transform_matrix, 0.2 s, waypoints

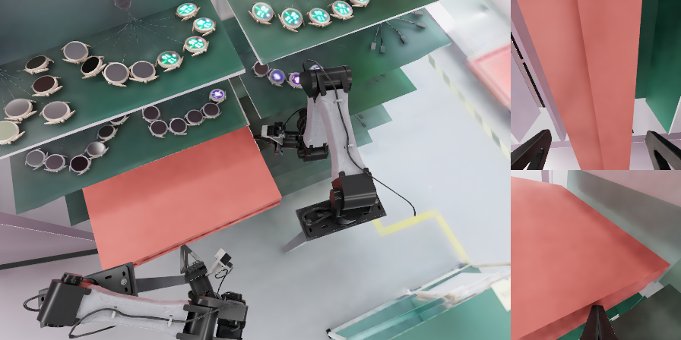R 340 -201 67, 45 86 -23, 88 -40 24, 0. L 51 118 35, 99 16 0, -2 12 -99, 91. Camera -64 -68 950, 31 -10 -94, -30 -95 0
right matrix: -0.118 0.884 0.452 0.340 0.310 -0.400 0.862 -0.201 0.943 0.242 -0.227 0.067; gripper: 0.000
left matrix: 0.162 -0.022 0.987 0.051 -0.979 0.122 0.163 0.118 -0.124 -0.992 -0.001 0.035; gripper: 0.091

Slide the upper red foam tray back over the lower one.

right matrix: -0.097 0.882 0.461 0.334 0.316 -0.412 0.855 -0.201 0.944 0.229 -0.239 0.059
left matrix: 0.029 0.001 1.000 0.071 -1.000 0.006 0.029 0.089 -0.006 -1.000 0.001 0.034; gripper: 0.092
